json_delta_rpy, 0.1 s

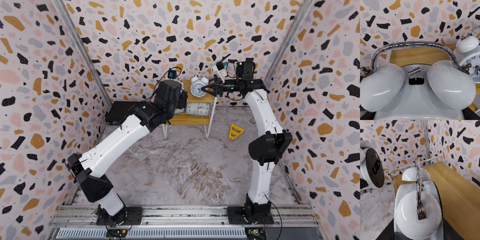R 475 -98 398, 25 94 -22, 95 -28 -14, 44. L 402 51 413, 95 -10 -31, -12 -99 -3, 81. Camera -110 27 807, 67 -1 -75, -1 -100 0

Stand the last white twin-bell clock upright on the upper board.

{"right": {"position": {"x": -0.1, "y": 0.1, "z": -0.4}, "rotation": {"roll": -0.1, "pitch": 0.2, "yaw": 0.1}, "grip": 0.00}, "left": {"position": {"x": 13.3, "y": 0.1, "z": -3.1}, "rotation": {"roll": -0.3, "pitch": 0.6, "yaw": 0.5}, "grip": 0.43}}
